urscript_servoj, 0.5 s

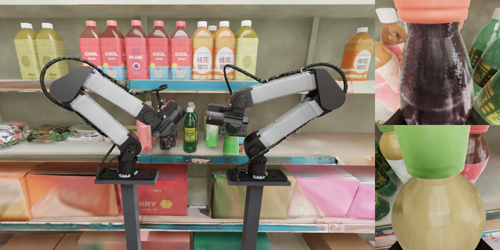R joints 80 42 25 -67 59 84, 158 -164 128, 85 -10 -52, -13 -99 -2, 63. L joints -69 49 13 -10 -68 -47, 208 121 131, 96 9 -27, 10 -99 5, 62. Camera -654 8 391, 96 1 -28, 1 -100 0
servoj([1.3885, 0.7382, 0.4405, -1.1675, 1.0233, 1.4657]) # right
rq_move(83) # right
servoj([-1.2115, 0.8564, 0.2291, -0.1746, -1.1924, -0.8165]) # left
rq_move(87) # left

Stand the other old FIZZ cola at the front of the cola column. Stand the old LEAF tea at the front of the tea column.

servoj([1.2209, 0.9616, 0.2588, 0.1021, 1.2908, 0.6798]) # right
rq_move(196) # right
servoj([-1.1385, 1.2193, 0.1660, 0.5501, -1.3031, -0.4675]) # left
rq_move(199) # left
